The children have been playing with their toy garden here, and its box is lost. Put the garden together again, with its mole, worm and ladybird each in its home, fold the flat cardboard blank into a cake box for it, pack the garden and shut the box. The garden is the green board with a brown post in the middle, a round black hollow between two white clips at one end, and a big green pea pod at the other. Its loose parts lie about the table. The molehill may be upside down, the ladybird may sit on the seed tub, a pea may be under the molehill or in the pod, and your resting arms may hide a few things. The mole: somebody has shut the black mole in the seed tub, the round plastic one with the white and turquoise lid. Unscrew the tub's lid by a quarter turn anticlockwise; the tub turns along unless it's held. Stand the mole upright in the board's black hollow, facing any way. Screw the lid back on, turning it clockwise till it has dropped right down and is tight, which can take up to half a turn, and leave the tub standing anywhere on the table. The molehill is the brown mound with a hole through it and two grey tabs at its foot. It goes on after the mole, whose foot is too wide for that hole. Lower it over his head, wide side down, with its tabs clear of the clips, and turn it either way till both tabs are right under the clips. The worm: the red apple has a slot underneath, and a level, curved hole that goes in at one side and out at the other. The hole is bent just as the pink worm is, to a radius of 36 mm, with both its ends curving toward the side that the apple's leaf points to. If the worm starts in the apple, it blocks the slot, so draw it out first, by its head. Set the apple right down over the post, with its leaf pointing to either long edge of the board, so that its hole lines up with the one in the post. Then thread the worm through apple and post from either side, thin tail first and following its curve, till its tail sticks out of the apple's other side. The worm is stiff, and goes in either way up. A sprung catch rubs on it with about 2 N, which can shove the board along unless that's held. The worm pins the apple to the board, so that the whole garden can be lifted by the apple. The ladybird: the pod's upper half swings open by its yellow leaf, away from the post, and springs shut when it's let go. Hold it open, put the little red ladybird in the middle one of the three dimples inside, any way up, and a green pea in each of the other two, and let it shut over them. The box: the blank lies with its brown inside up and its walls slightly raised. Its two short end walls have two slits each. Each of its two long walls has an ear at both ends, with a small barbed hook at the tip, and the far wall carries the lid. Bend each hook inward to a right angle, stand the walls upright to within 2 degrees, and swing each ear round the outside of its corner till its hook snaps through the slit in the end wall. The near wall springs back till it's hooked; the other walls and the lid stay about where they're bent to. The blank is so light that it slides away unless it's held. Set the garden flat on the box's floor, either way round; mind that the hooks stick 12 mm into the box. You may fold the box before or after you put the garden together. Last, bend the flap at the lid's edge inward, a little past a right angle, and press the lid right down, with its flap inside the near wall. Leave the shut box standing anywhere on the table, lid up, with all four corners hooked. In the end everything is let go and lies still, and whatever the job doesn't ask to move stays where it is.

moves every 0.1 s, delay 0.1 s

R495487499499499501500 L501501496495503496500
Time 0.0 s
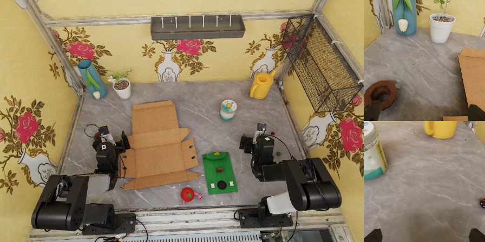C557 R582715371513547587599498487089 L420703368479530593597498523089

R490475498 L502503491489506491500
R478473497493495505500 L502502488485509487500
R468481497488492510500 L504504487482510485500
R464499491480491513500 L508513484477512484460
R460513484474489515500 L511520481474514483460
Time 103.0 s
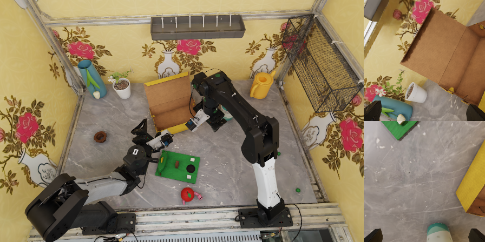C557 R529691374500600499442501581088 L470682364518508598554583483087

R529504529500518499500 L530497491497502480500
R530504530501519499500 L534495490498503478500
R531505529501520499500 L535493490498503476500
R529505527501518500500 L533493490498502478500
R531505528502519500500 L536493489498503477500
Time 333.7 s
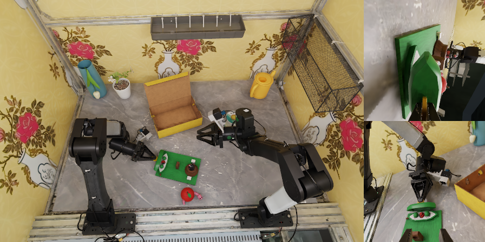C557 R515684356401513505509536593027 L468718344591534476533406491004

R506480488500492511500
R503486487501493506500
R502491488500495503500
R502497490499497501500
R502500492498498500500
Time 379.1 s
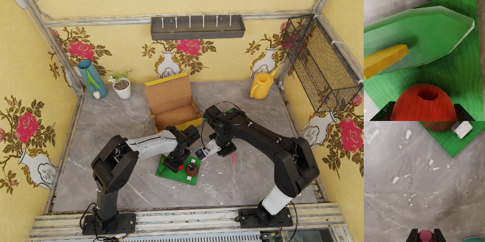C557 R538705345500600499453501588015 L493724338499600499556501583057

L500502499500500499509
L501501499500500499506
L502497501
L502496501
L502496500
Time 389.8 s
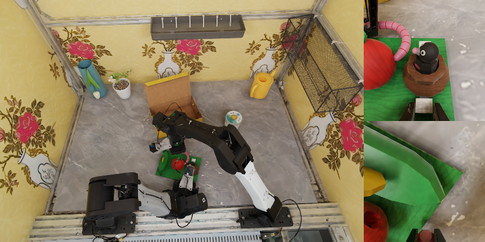C557 R492723355501600499480501598015 L506724324521556580596502473018

R502498502500526501490 L500503497
R501498501500526501490 L500503497
R501498499500526501490 L500503497
R500497499501526501490 L500503497
R499497498501525502490 L500503497
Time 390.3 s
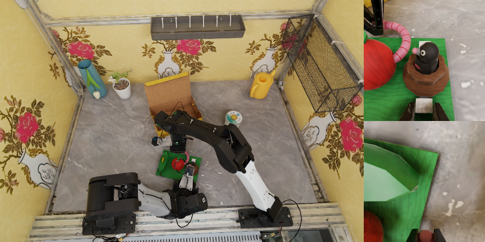C557 R495723356503600499509501600015 L506724324521556580596502473018

R497498497501525502490 L500503497
R496498497501525502490 L500503497
R496498497500526502490 L500503497
R497498497500526503490 L500503497
R498499497501525503490 L500503497
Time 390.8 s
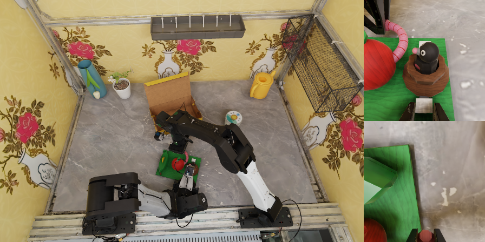C557 R496723356504600499536500593015 L506724324521556580596502473018

R499499496501525503490 L500503497
R498499496500525503490 L500503497
R497499496500525502490 L500503497
R497499496500526502490 L500503497
R497499495500526503490 L500503497
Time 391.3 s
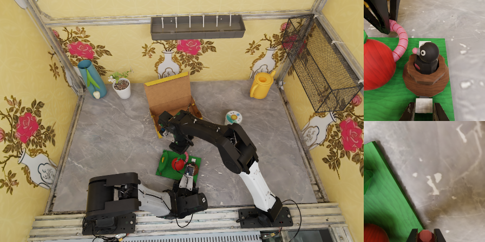C557 R499723356504600499560499580015 L506724324521556580596502473018

R496499494500526503490 L500503497
R495499494501525503490 L500503497
R494499495501525503490 L500503497
R494500494501525503490 L500503497
R494500494501525503490 L500503497
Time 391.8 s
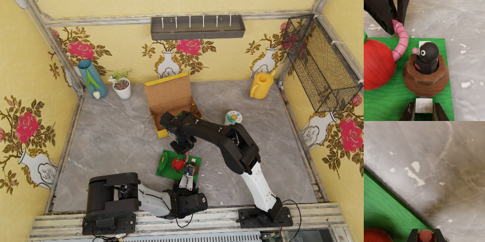C557 R501723354505600498580497560015 L506724324521556580596502473018

R494500494501525503490 L500503497
R493500494501525504490 L500503497
R492500494501525504490 L500503497
R492500494501525504490 L500503497
R491500494501525504490 L500503497
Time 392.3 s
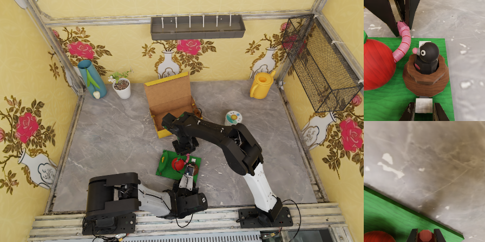C557 R504722352506600498593496537015 L506724324521556580596502473018

R491500493501527504490 L500503497
R491500493502528504490 L500503497
R491500492502530504490 L500503497
R490500491502533504490 L500503497
R490500491502532504490 L500503497
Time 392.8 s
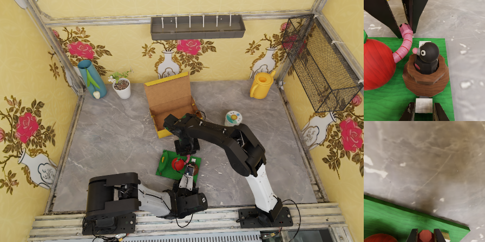C557 R505723351504600498599496515015 L506724324521556580596502473018

R491499491501532503490 L500503497
R491499492501528503490 L500503497
R491499492502527503490 L500503497
R491499492502526502490 L500503497
R491499495502519502490 L500503497
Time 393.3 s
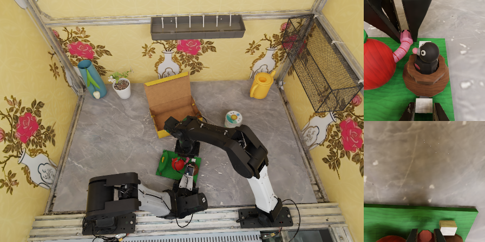C557 R505723348503600497598497481015 L506724324521556580596502473018

R491499497502512502490 L500503497
R492499499502507502490 L500503497
R492499500502504502490 L500503497
R492499500503503502490 L500503497
R492499500503502502490 L500503497
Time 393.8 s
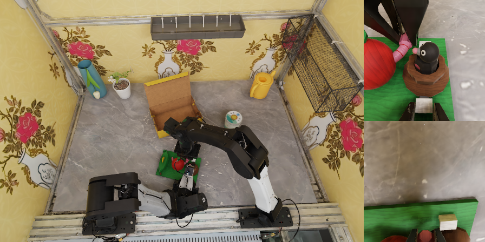C557 R505723346503600496595496470015 L506724324521556580596502473018

R492499500502501502490 L500503497
R493499500 L500503497
R493499500 L500503497
R494499500 L500503497
R494500501 L500503497
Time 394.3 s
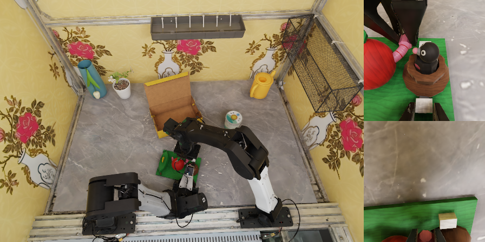C557 R505723346503600498594496468015 L506724324521556580596502473018

R495500501 L500503497
R496499500 L500503497
R497500500 L500503497
R497500500 L500503497
R497500500 L500503497
R497500500 L500503497
R497499500 L500503497
R497499500 L500503497
R497499500 L500503497
R497499500 L500503497
R497500500 L500503497
R497500500 L500503497
R497499501 L500503497
R498500500 L500503497
R497499500 L500503497
R498500500 L500503497
R498500500 L500503497
R498500500 L500503497
R498500500 L500503497
L501503496
L501503496
L501503496
L501503496
L501503496
L501503496
L501503496
L501503496498502501519
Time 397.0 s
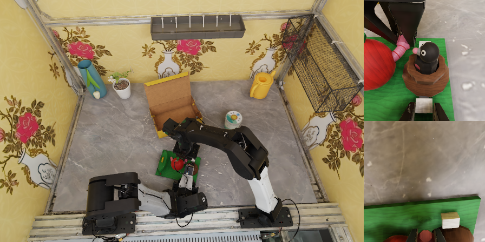C557 R504723346502600499595498468015 L506724325521556580597501474018

L501503496498502501519
L501503496499502501516
R510500503502501495490 L499497500
R511499503501501495490 L499497500
R511499503501501495490 L499497500
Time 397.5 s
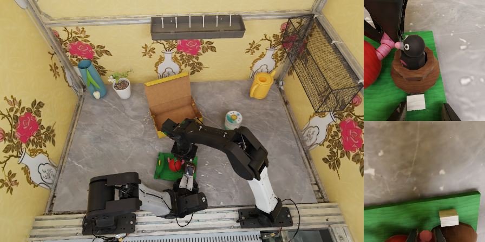C557 R501723345497600497595502469015 L506726324522559578596500473035

R511499504502501495490 L498497501
R510499504502501496490 L498497501
R509500504502501496490 L496486493
R509500503501501496490 L493473485
R508500503501501497490 L488461481
R506500501 L486449485502498498500
R504501500 L483444491503496497500
R504501500 L487458497504495498500
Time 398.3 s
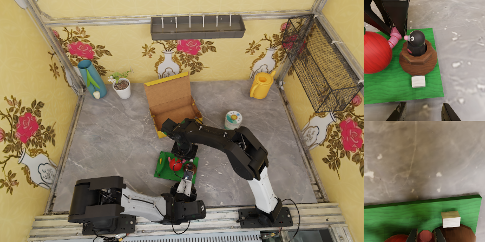C557 R501722346499600498595500469015 L504718316524561575595502469035

R504501499 L480461502505495499500
R504501499 L475460505505496500500
R504501499 L470451507506496498500
R504501499 L477457507506497497500
R504501499 L474463513506498497500
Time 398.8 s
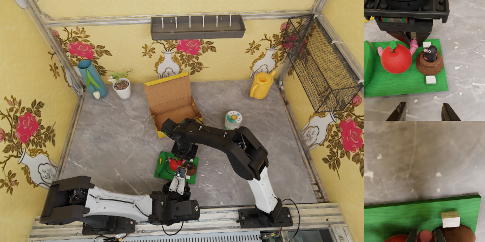C557 R501722346499600498595500469015 L497705314524562575595500470035

R505501499500501498490 L470467519507500498500
R506501499 L465464523507502497500
R505501499500501497490 L473470520506502498500
R504501499500501498514 L477478523506505497500
R503500499500501498509 L477488528506508497500
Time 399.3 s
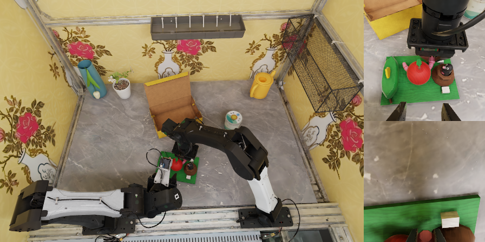C557 R502722346501600499595499469015 L487694319528558576595495468035

R502500499500501499507 L473489535507509495500
L487482526507509493500
L495478525509512491500
L494480528509514491500
L485483536509514490500
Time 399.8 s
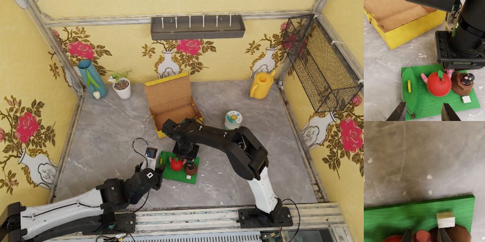C557 R503722346503600499595497468024 L475695330535556575592493463035

L493479526509513490500
R498491500 L499475524511517489500
R498482500 L499474525512519489500
R498473500 L489475534513517488500
R498473500 L496475525513516490500
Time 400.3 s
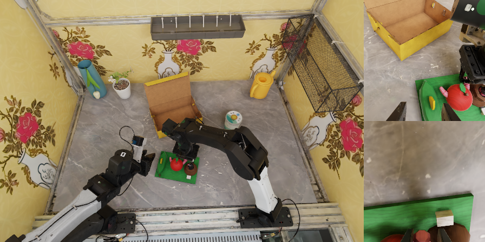C557 R504721346503600498595496468024 L465695342545552573589485456035

R497467499 L500474523514519490500
R498464498501499501500 L497472526515519490500
R497460498 L487469535517517489500
R498467498 L493465528518514491500
R495476493505499498500 L494458530521516492500
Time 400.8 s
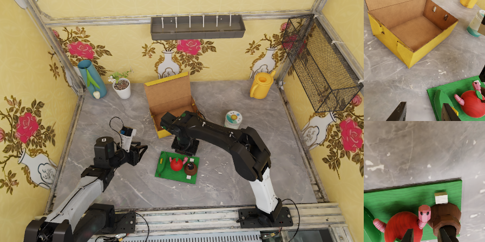C557 R503710346502600500595498468024 L457698352558548566581473448035

R492484488509498496500 L490455534522516492500
R487487484513497495500 L481459542521515492500
R488488487512497497500 L486466532519512494500
R490490489513498497540 L488467528519513494500
R490494492515499496540 L485468530519514494500
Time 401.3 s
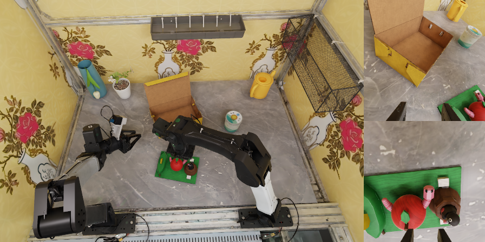C557 R499705341506599510596497471033 L451694363572535560570468436035

R487496491517499495526 L477469538518513494500
R487496492514499497505 L482473529516510496500
R488495492514499497500 L485474527516511496500
R489496493516500497500 L484476529515512495500
R488495491518499496500 L478478538514512494500
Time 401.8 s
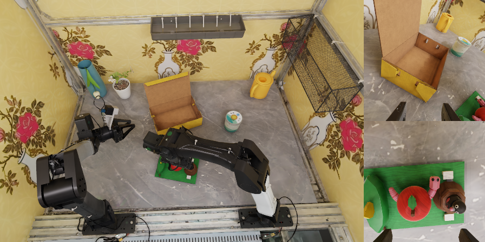C557 R495704336510596525596497473068 L444690375581523554558468425035

R488497491514498497500 L482482527512509496500
R490502494513499497500 L491483526511509496500
R492507498512500497500 L498483530510510495500
R492513497512500496500 L499484541510511495500
R492513496509499496500 L500486532509508496500
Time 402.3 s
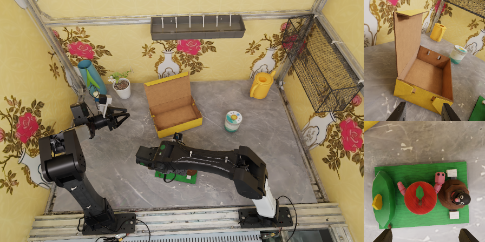C557 R492702332512591540597499475068 L438688389588512546548470417035

R494516498506499497500 L507485529508507497500
R497516501504500497500 L512483528508506497500
R499516502503500497500 L512482533509506497500
R497514502503500497500 L509484528508505498500
R498513501502499497500 L506484523508503499500
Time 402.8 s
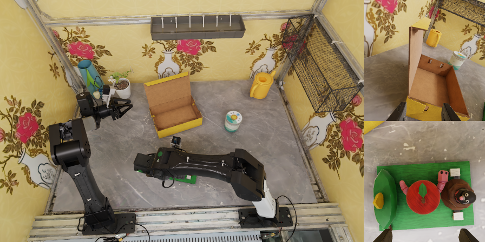C557 R491705331512589545597500475068 L441689401592506539538469413035

R498512501502499497500 L505482520508502499500
R498511500501499497500 L505483518508502499500
R498510500501499497500 L504486516507502500500
R498510500501499497500 L504487514507501500500
R498509500 L503486512507501500500
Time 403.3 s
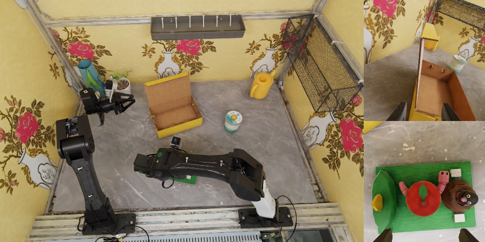C557 R491706332513588545597499474068 L443688408594503535534470411035

R498505499 L503487512507500500500
L503489512506501500500
L503489512506500500500
L502488509506500500500
L501488507506499501500
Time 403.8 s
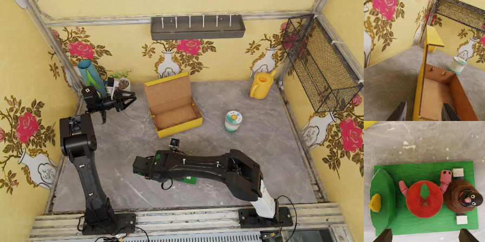C557 R490708332514588546597498475068 L444688411594501533532470410035

L499488505506499501500
L499488505507499501500
L499488505506499501500
L499489505506499501500
L499491504505499501500
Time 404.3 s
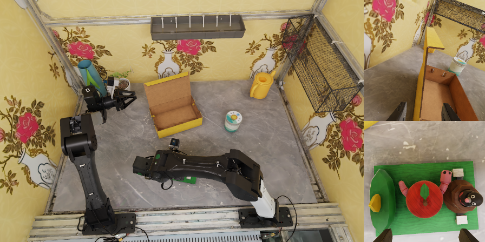C557 R490708332514588546597498475068 L444687412594501533532472410035

L500494503504499501500
L500497502
L500498502
L500498501
hold
R501510504500498500500
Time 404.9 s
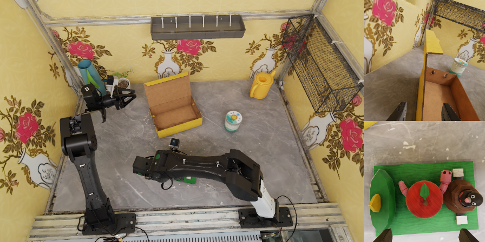C557 R490708332514588546597498475068 L444685412594500533532474409035

R502520508500496500500
R501518508500496500500
R497515511501496502500
R494512514501497503500
R497514514501497502500
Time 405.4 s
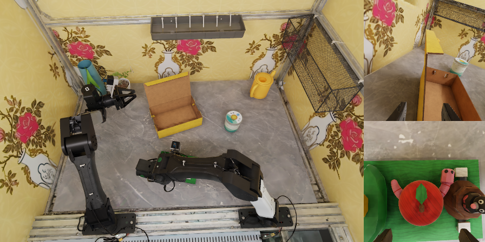C557 R491714332514588546598496478068 L444685412594500533532476409035

R498512513
R498510511
R497509510
R498508510
R499509510
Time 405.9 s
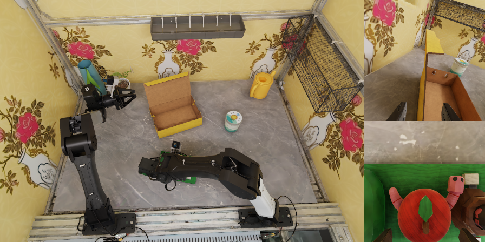C557 R491719335512588547598498480068 L444685412594500533533475409035

R500509510
R500508509
R500505508
R500503506
R499501505
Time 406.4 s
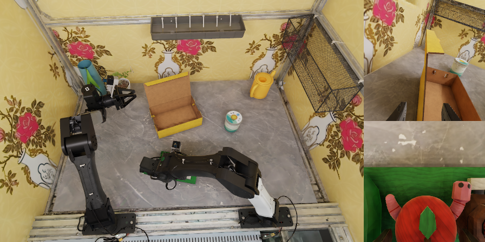C557 R491722336512588547598498480068 L444685412594500533533475409035

R500501505
R500501505
R500501505
R500501504
R500500502
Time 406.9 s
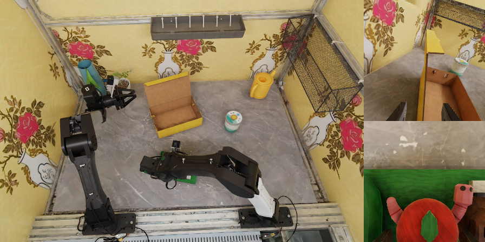C557 R491722337511587547598498480068 L444685412594500533533475409035

hold
hold
hold
R499499500500500500460
R499499500500500500460
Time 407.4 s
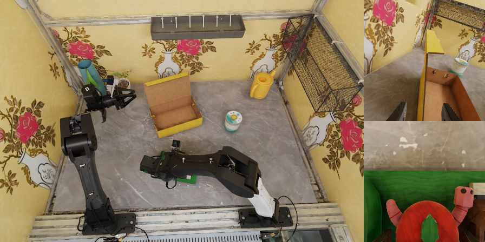C557 R491722337512587547598497481062 L444685412594500534533475409035

R499499500500500501460
R499499500500500501460
R499499500500500501460
R499488500
R499476500
R499458504
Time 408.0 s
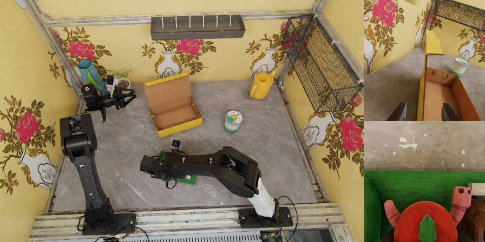C557 R491722337512587547598497481057 L444685412594500534533475409035

R499442509
R499427519
R501419527502498502490
R504432534502494501490
R507449538501491500490
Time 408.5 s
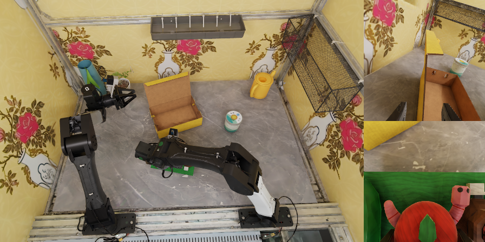C557 R489705344511588546598498481057 L444685412594500534533475409035

R508465539501488499490
R504474540501486499490
R498479543502484501490
R494484545502483502490
R490487533502486503490
